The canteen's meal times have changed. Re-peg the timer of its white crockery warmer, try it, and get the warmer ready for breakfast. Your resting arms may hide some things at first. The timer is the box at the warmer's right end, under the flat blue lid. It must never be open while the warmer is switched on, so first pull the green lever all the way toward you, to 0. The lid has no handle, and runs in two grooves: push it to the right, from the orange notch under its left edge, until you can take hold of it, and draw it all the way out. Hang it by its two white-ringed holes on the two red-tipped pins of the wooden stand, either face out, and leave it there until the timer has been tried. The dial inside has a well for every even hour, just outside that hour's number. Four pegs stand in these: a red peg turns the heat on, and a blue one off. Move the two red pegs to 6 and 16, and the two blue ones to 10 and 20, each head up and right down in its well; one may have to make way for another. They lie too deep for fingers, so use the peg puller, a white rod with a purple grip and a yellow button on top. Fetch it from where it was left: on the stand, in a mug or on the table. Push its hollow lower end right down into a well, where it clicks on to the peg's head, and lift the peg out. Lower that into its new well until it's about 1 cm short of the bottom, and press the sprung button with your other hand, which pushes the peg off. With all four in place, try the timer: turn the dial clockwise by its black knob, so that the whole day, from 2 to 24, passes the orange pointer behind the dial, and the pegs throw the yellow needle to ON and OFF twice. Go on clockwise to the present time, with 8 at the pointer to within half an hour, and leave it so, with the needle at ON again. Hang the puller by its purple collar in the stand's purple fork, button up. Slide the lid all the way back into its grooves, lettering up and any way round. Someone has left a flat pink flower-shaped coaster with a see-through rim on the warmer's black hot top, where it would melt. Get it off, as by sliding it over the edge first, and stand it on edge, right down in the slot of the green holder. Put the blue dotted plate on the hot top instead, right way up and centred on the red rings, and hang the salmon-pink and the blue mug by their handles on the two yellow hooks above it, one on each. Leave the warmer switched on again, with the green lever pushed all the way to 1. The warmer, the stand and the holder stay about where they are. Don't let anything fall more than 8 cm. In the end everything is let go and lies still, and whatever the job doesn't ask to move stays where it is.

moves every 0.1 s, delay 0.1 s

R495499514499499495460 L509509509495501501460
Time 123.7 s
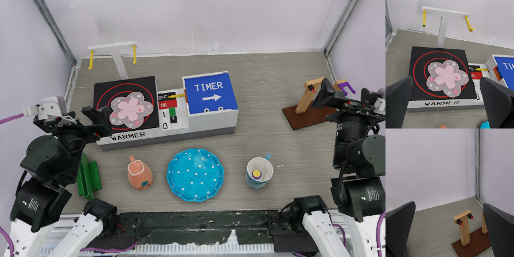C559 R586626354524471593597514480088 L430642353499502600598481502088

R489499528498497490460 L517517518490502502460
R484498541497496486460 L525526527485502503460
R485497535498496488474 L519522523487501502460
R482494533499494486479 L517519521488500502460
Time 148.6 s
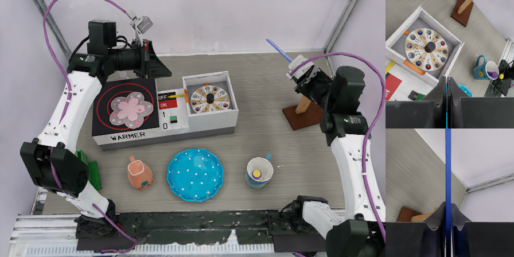C559 R578655387478526594568436534003 L480651391586536537551452429000

R507506458483524521498
R509507458484524521498
R508507459485525521498
R509507461486525520498
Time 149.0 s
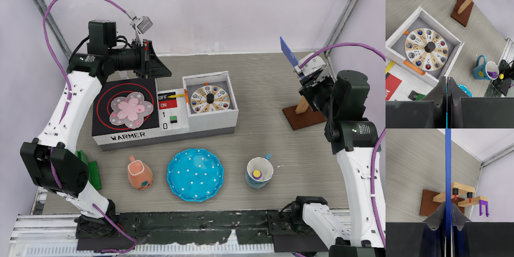C559 R579654375491536593584453526003 L480651391586536537551452429000

R510508462487526520498
R511509464488527519498
R512509466489527519498
R511509469490528518498
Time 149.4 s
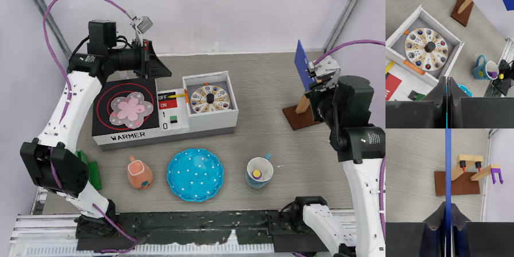C559 R580655364503545589595471511003 L480651391586536537551452429000

R511509472491528518498
R511509477492529517498
R512509480493530516498
R513509486494530515498
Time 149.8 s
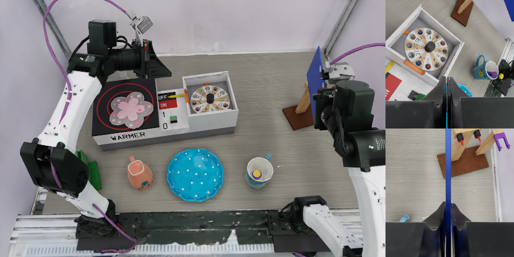C559 R582656356515552584599486490003 L480651391586536537551452429000

R512511491494531514498
R512514498494531513498
R510515502494532512498
R510517508495532510498
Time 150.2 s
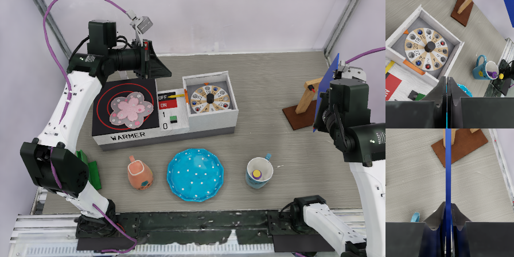C559 R584659354528560575594499466003 L480651391586536537551452429000

R510518511496533509498
R510521516497533507498
R510524519498534506498
R511527523498534504498
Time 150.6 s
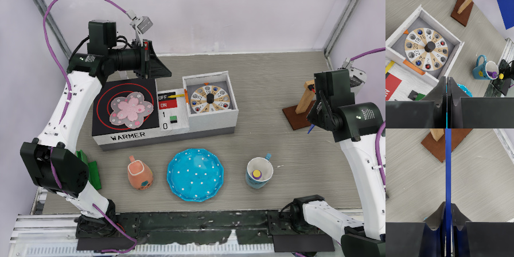C559 R585666359540569561581504442003 L480651391586536537551452429000

R511531525499534503498
R510522517500526500498
R512523515500524499498
R514525515500524498498
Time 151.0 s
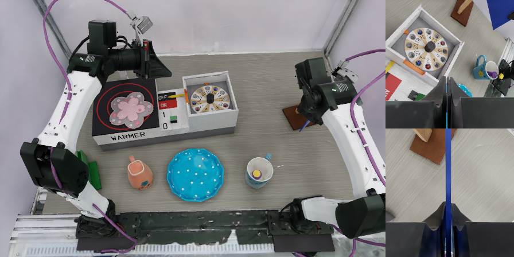C559 R585675366549574547565505424003 L480651391586536537551452429000

R514526513499521497498
R514533515497521496498
R517535514498521495498
R519538511497522495498
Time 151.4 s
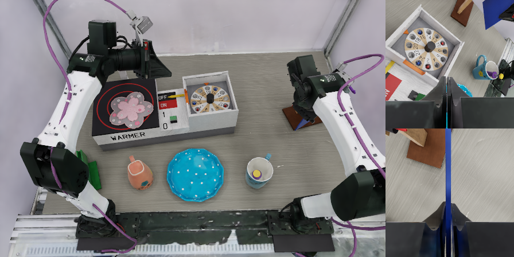C559 R586683371553576537552505415003 L480651391586536537551452429000

R520542508496521494498
R520541503495519494498
R519538500495517493498
R515530506496513493498
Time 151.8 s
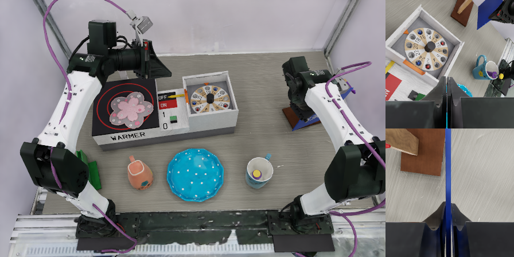C559 R588694376557578526537503407003 L480651391586536537551452429000

R512523509496510493498
R509517510496507492498
R508508511498505492498
R508500511500504492498
